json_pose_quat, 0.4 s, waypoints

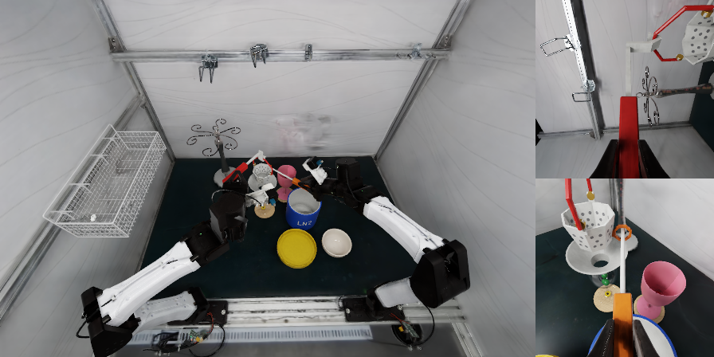R 374 -73 255, 52 73 -44, 82 -57 1, 18. L 294 149 389, 100 1 -5, -5 6 -100, 18. Camera -131 64 888, 64 -1 -77, -2 -100 0
{"right": {"position": [0.374, -0.073, 0.255], "rotation": [0.241, -0.751, -0.393, -0.472], "gripper": 0.018}, "left": {"position": [0.294, 0.149, 0.389], "rotation": [0.503, -0.500, 0.527, -0.469], "gripper": 0.018}}

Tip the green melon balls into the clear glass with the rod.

{"right": {"position": [0.344, -0.114, 0.252], "rotation": [0.244, -0.753, -0.392, -0.469], "gripper": 0.000}, "left": {"position": [0.294, 0.150, 0.392], "rotation": [0.503, -0.501, 0.520, -0.474], "gripper": 0.000}}
